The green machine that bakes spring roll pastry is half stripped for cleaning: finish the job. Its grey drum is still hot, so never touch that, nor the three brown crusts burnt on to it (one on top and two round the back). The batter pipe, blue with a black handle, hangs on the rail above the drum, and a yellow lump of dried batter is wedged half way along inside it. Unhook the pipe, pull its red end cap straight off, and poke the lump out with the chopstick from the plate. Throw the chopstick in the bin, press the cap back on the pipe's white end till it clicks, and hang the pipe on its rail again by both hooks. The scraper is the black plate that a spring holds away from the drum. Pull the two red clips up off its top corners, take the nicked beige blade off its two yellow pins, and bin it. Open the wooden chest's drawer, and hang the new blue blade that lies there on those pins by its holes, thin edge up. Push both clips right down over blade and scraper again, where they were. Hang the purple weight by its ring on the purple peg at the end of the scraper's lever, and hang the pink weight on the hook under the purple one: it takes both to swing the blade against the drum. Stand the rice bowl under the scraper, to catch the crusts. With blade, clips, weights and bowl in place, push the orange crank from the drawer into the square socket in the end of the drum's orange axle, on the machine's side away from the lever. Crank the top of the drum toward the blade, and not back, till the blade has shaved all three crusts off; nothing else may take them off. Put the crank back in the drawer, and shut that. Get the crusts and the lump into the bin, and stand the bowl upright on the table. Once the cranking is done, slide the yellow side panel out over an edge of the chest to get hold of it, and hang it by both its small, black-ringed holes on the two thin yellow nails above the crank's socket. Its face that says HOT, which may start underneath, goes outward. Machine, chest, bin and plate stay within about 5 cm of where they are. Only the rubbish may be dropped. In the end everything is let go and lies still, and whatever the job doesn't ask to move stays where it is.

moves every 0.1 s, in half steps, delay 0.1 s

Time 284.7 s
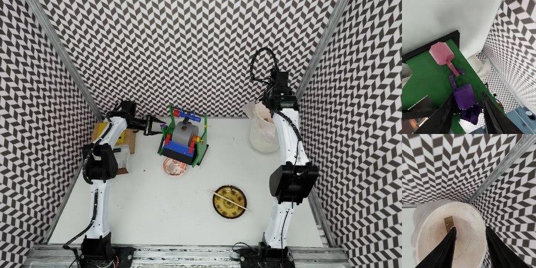C551 R580638411546551573587456476050 L448688410591539514513441580047

L501494503
L499494502
L499494502
L499494502
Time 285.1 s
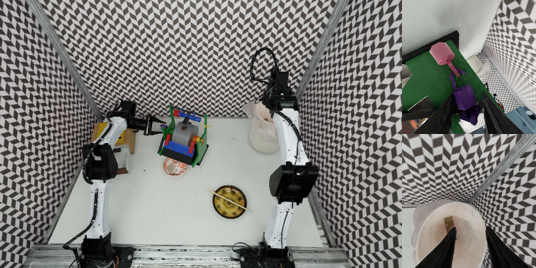C551 R580638411546551573587456476050 L448688411591539514513441579047

L500494500
L485488499
L470482496
L453474492
L435466492
L443474494
L461492489
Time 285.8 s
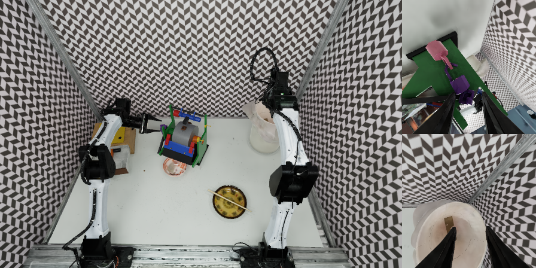C551 R580638411546551573587456476050 L440680412590540518513436576047

L481488462487504496494
L491472442484506496494
L494432423489506499500
L493382411499506502500
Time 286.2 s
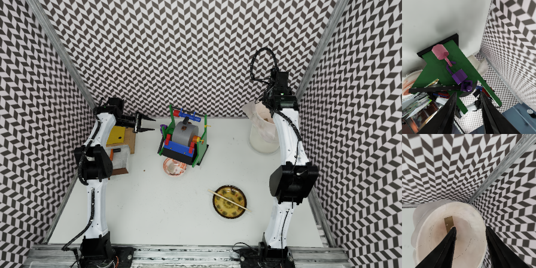C551 R580638411546551573587456476050 L437681408590541516514440579042

L501360413519510512500
L507372423529512521500
L515416438534514530500
L519452454534514535500
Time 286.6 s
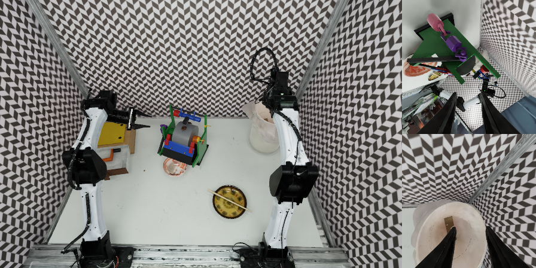C551 R580638411546551573587456476050 L437661398588544517520432571042

L528472462535514538500
L527476469537514538500
L524478474538514539500
L521476481543514539500
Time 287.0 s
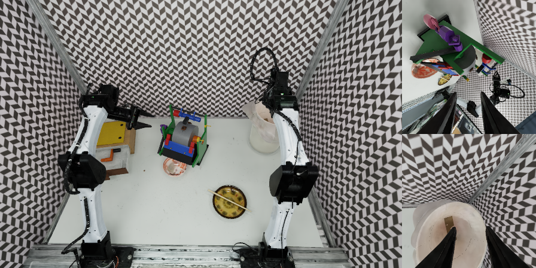C551 R580638411546551573587456476050 L442656393582555519536426557042

L519480485543514539500
L519480485545514540500
L518478487546514539500
L517476488547512539500
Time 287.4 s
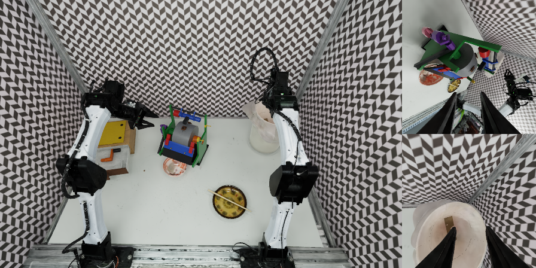C551 R580638411546551573587456476050 L446653390573564524553425539042

L517474493547512539500
L516472495549512540500
L517474497549512540500
L517478497549512540500
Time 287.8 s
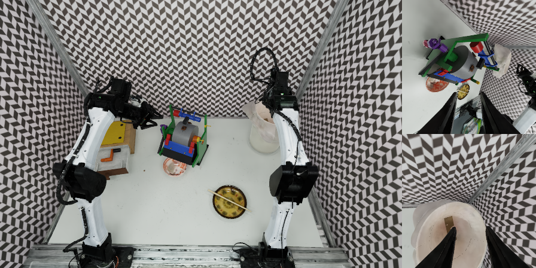C551 R580638411546551573587456476050 L451650388563570534570430516042

L517480502549512540500
L519482507552512539500
L521486513552512539500
L521488515552512539500
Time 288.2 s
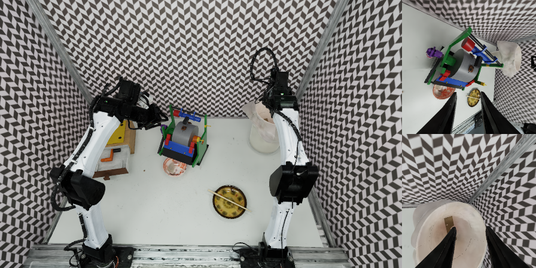C551 R580638411546551573587456476050 L456649386555573542580440499042

L525490521555510539500
L525492526555510539500
L529498532555510537500
L531498540557510538500
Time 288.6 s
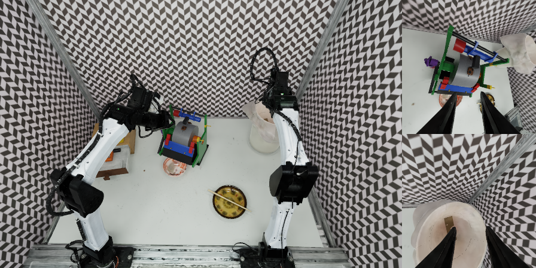C551 R580638411546551573587456476050 L462653386546572551588457481042

L530502542556508535500
L529498541552506530500
L521490538547504526500
L509474531538502517500
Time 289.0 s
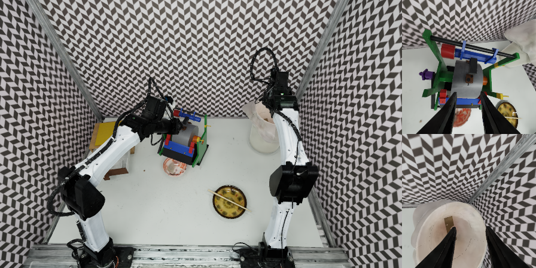C551 R580638411546551573587456476050 L469659390539569561592477468042

L505474530534500513500
L505478525528500512500
L508484520525500513500
L513484515523502512500
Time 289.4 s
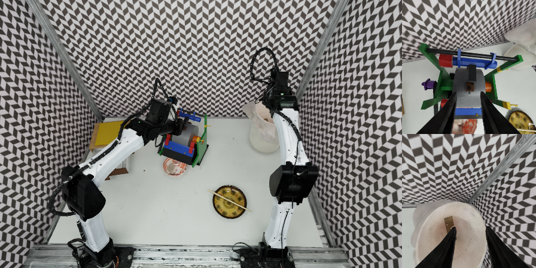C551 R580638411546551573587456476050 L470659393536563568592487463042

L513492515521502511500
L510496516519502512500
L510498516519500512500
L508496515516500508500
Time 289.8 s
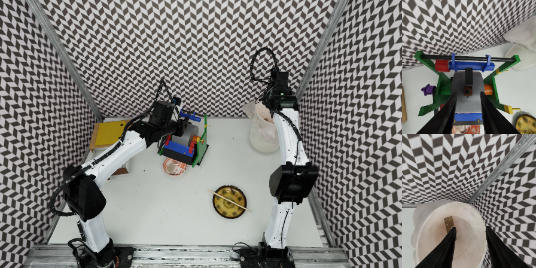C551 R580638411546551573587456476050 L473659394536560572591493460042

L505498512513498506500
L502498510509498504500
L500496509507496504500
L500498509506498505500
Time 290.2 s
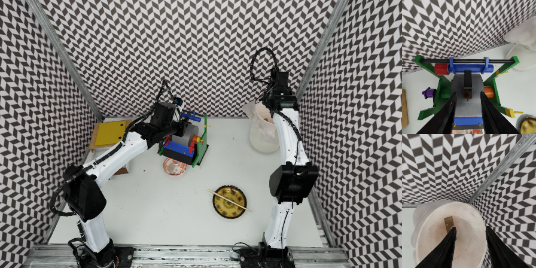C551 R580638411546551573587456476050 L473659394535558574591496459042

L499500506504498504500
L499500506
L500502504
L501504503
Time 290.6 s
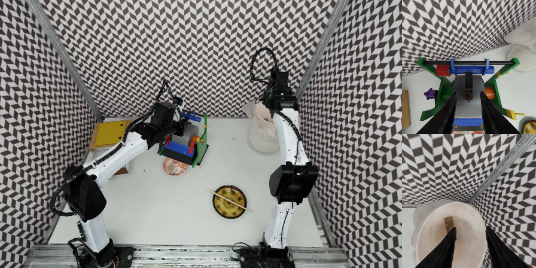C551 R580638411546551573587456476050 L473658395534557575592498460042

L501504503
L502504501
L502506501
L502504501
L502504501
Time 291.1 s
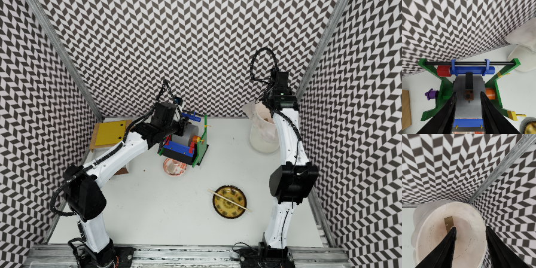C551 R580638411546551573587456476050 L473658395533556576592499460042

hold
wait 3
L507506513
L512514524
L512514524
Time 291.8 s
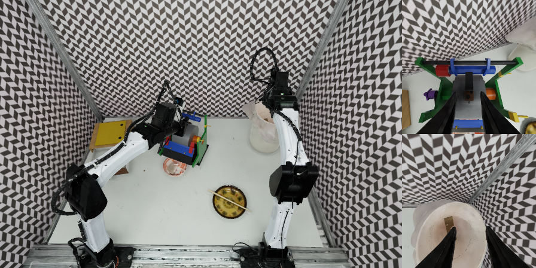C551 R580638411546551573587456476050 L474660396533557575592499460042

L512512526
L509500522
L508492524506502496500
L505490521506502496500
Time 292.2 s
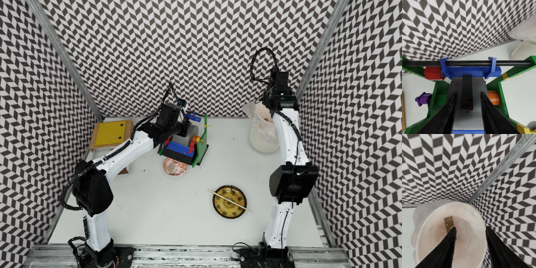C551 R580638411546551573587456476050 L476664399532559574592500460042

L505492521
L508494520
L507494521
L508496520
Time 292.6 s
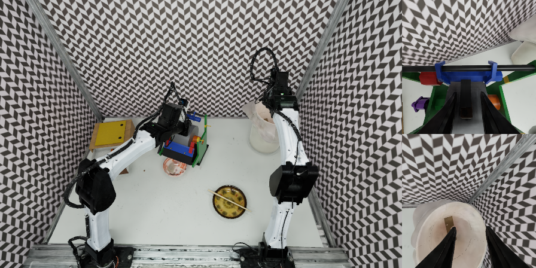C551 R580638411546551573587456476050 L477665401533558575591500460042

L505494516
L503490513
L500486509
L500484509
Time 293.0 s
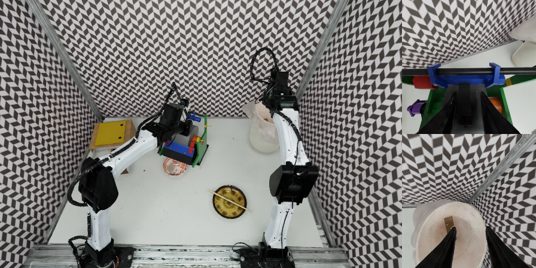C551 R580638411546551573587456476050 L478667402533558574591501459042

L500486509
L498488508
L497494505
hold
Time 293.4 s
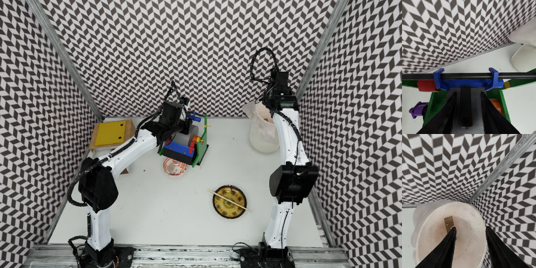C551 R580638411546551573587456476050 L478665403534556575591500459042

hold
hold
L500502500498500499460
L500502500498500499460
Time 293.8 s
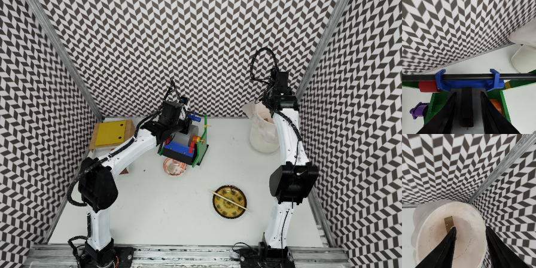C551 R580638411546551573587456476050 L478665403534556575591500459031

L500502500499498502482
L499504497499498502485
L498504499497500501485
L501504498498500499486
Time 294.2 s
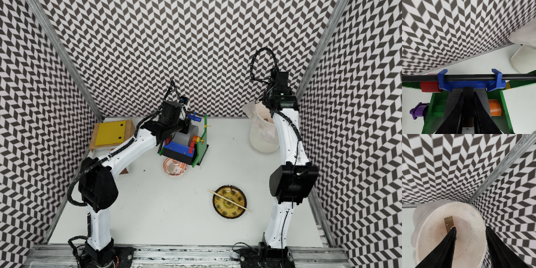C551 R580638411546551573587456476050 L478664403534556575591500459016

L501504498
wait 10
R475502483500496504500 L501494498
R448504465501490512500 L500486500
R429502449502486519500 L500478500
R413478445507484521500 L500478500
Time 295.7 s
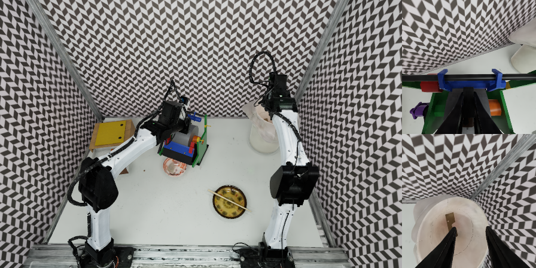C551 R578643408544555571588457479050 L478664403534557575591500459016

R409464445512482524500 L500478500
R412472444510484525500 L500478500
R439488461506488519500 L502476501
R439496465504490520500 L500476500
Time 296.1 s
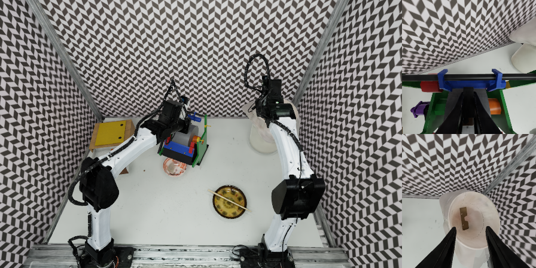C551 R565640400532557576593466486050 L478664403533558574591500459016

R433504460501488521500 L501476498
R420504449499486524500 L499478497
R437494457501488521500 L501478498
R437488455499488520500 L495478488
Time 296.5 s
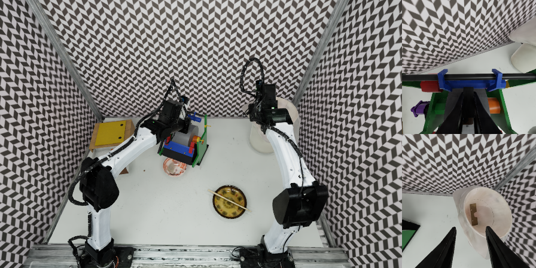C551 R555642394523559577596474492050 L478664403534559574591499459016

R437496451496490521500 L490480479
R422508441493486523500 L485480472
R439510452494490517500 L485480472
R440508450493490519500 L475476456
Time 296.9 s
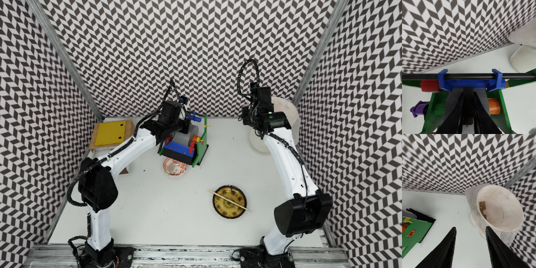C551 R546641388513561578598482498050 L477664403534557575591499459016

R438510449491490518500 L470476445
R425516440489486521500 L465476431
R441512453491488518500 L475476447
R445514450489488517500 L479462445508502502490
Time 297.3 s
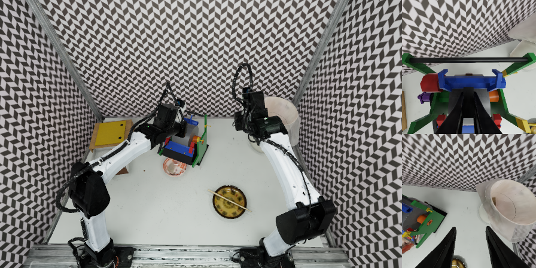C551 R536642382504564576599489504050 L474664396534559573591499459016

R441518448488488519500 L476454436512502504490
R426526438486484520500 L467450423513504506490
R442520451487488516500 L475446443513502504490
R444518452487488516500 L473446446520506510490
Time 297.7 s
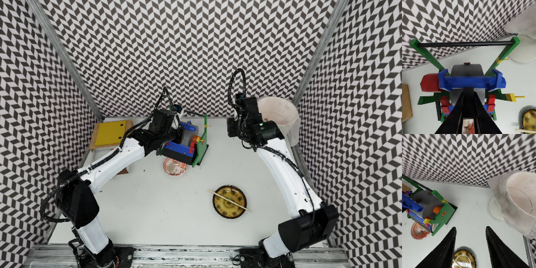C551 R525645374492568573599498513050 L471660386534559573590500457016

R443522449486488515500 L472458444522510518490
R428530439483484516500 L468468430523516525490
R446522451487488513500 L477464448521512520490
R447520449484490514500 L481462457524512519490
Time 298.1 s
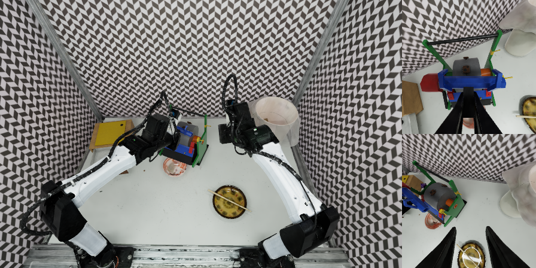C551 R517648369484571569598504518050 L468658378534558574587509452016

R445522448484490514500 L483470462526514520490
R430528438481486515500 L483484453526516524490
R447524449485488513500 L486480466524512519490
R475514465489494508500 L492476467529516521490
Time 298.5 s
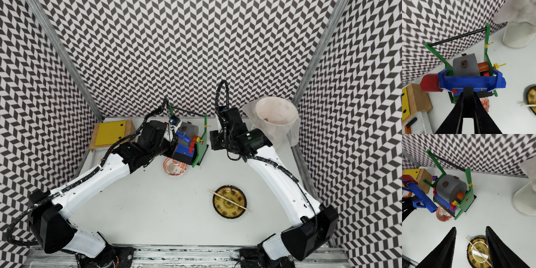C551 R506651362475575561596512525050 L467658371535557575581522445016

R495504479493500505500 L495478466534520526490
R501500485 L497492461539524533490
R501500485 L502498461541526534490
R500498487 L506500470543528535490
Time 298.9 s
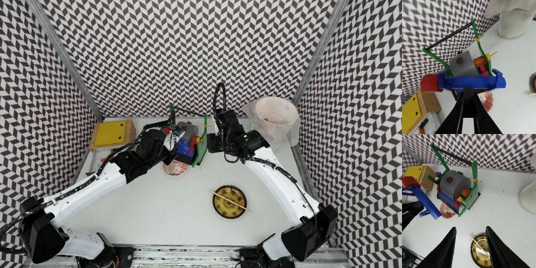C551 R506652361474575560596514524050 L467660365536554576571537440016

R501498489 L508498475545528536490
R500500491 L511496479546528534490
R500504496 L512496477546528532490
R499504497 L512496477546528532490
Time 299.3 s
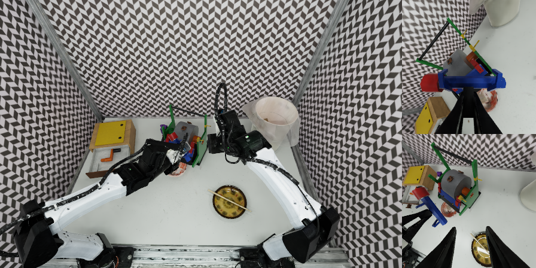C551 R506651360473576560596515524050 L469666360538551577551558436016

R498504499 L512494477546528532490
L512494477546528532490
L512494477546528532490
L513494475546528532490
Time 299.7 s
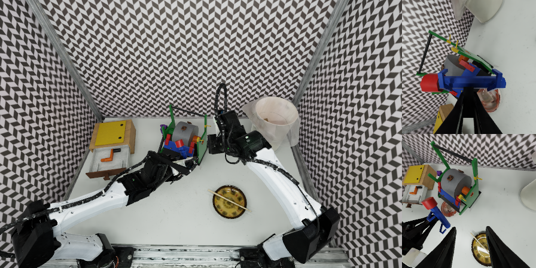C551 R506652359473576559596515524050 L472672356542547578527575440016

L513494475547528530490
R477510484495494502500 L512490477543526526490
R452518467488490505500 L510488480540522522490
R437526457485486508500 L508482484536520518490
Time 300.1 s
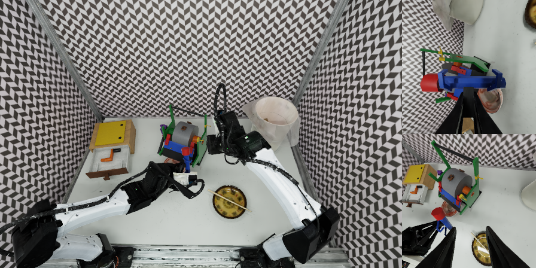C551 R504652358472576558595516525050 L474678351546544577503586449016

R452524467487490509500 L505478489529514510490
R462524474486494506500 L503482490525510508490
R468522479487496504500 L503484490521510506490
R465518480488496505500 L504490488519510507490
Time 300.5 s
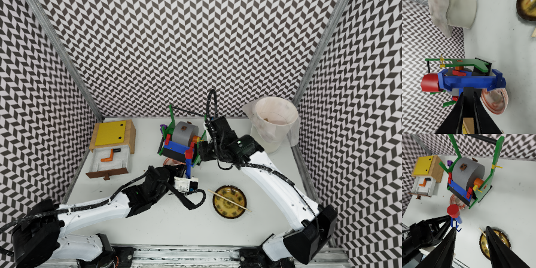C551 R496655352465578552593521530050 L476678349549540577491591459016

R468520484489496504500 L501492489517508506490
R472522488488498501500 L503492490516506504490
R478524491489498499500 L501492489514506503490
R480524495489498499500 L500494491513504502490
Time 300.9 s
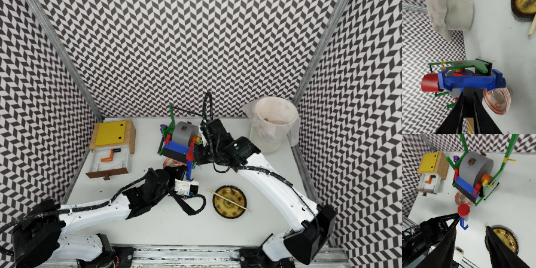C551 R492655348462579548591525532050 L477678348550539577485592464016

R482520496491498500500 L499494493513504502490
R482518496493498501500 L499496493511504501490
R480518495493498501500 L499496493510504503490
R486518497494498499500 L499496493509502500490
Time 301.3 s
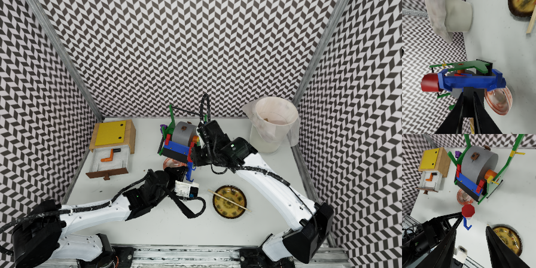C551 R490656347461580545591526533050 L477678348551537577482593467016

R490518502495498497500 L499496493507502499490
R493518505 L498496495505500498490
R495518506 L496498496
R495518506 L496498496
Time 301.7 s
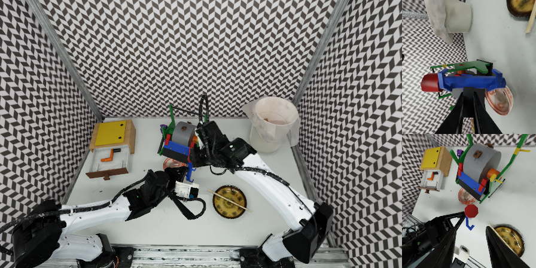C551 R489657346460580545590527533050 L477678347552537577481593468016

R495516506 L497496496
R496512504 L498492499
R498506504 L500488500
L497492501
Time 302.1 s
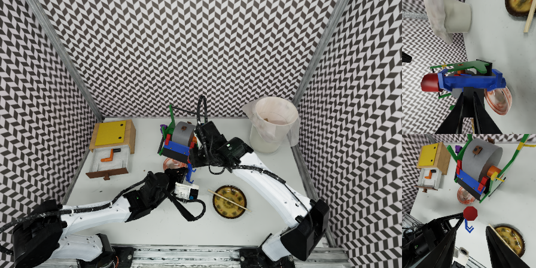C551 R488659347461582543591526533050 L477679347552536578481593469016

R500496500 L498494499
R500496500 L498496499
R500496500 L498496499
L498496499
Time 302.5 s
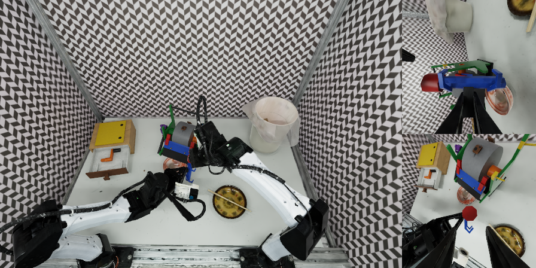C551 R488659347461582543591526533050 L477678347551535578482594470016

R500496500
R500496500
R500496500
R500496500
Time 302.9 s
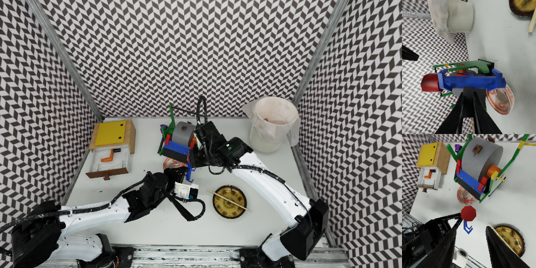C551 R488659347461582543591526533050 L477678347552535578482594470016

R500496500
R500496500
R500496500
R499496502
R499496502
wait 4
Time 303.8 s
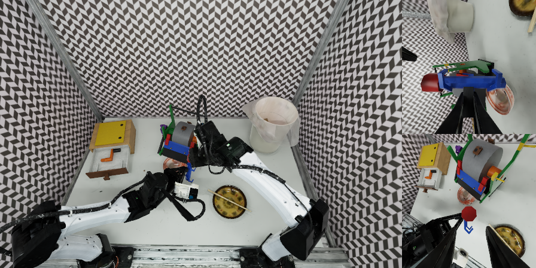C551 R488659347461581543591527533050 L477678347552535578482594470016

R491512509498500499500
R481522515496498500500
R480524517
R479528519
R482522518
R481520520
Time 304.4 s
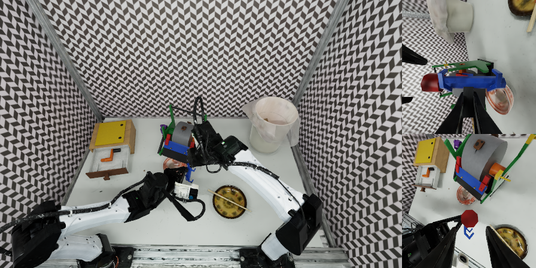C551 R486662348461583540591526533050 L477678347552535578482594470016

R486518515
R487524513
R487526512
R487532512
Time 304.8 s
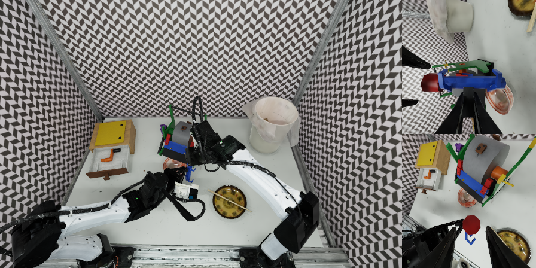C551 R484662350460582542590527533050 L477678347552535578482594470016

R488536510
R488538510
R490530506
R493526505
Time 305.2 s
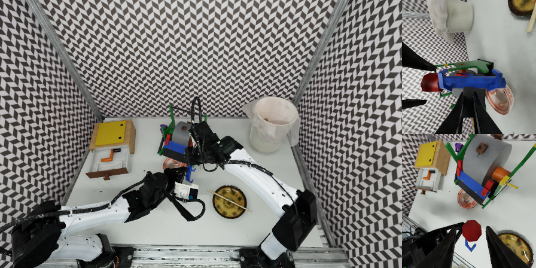C551 R483664352460582542590527533050 L477678347552535578482594470016

R495522502
R497522501
R497522501
R497522501
